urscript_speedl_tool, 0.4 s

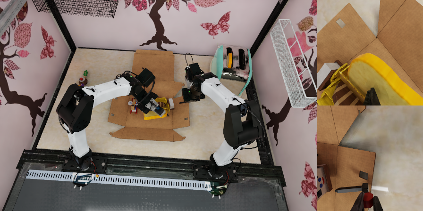R 174 817 512, -5 96 26, 98 1 18, 13. L 5 820 440, 54 83 -16, -64 28 -71, 0. Camera 915, 2 87 50, 100 -2 0

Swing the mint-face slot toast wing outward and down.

speedl(in_tool([0.000, 0.000, 0.000, 0.00, 0.00, 0.00]), a=5) # right
rq_move(235) # right
speedl(in_tool([-0.003, 0.013, 0.024, -0.01, 0.01, 0.01]), a=5) # left
rq_move(255) # left
